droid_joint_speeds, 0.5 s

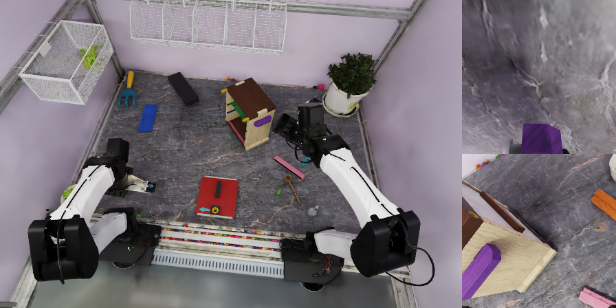R joints 20 72 58 -28 3 38, 354 -193 205, 71 18 -68, -18 -89 -42, 83. L joints 9 55 28 -53 -16 100, 148 371 50, 12 29 -95, -99 3 -12, 18. Camera -160 -30 888, 50 3 -87, 10 -100 2

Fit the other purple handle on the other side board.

[0.11, 0.09, 0.27, -0.43, -0.21, 0.29, 0.06, -0.95, -0.16, 0.06, -0.18, -0.27, -0.71, 1.00]
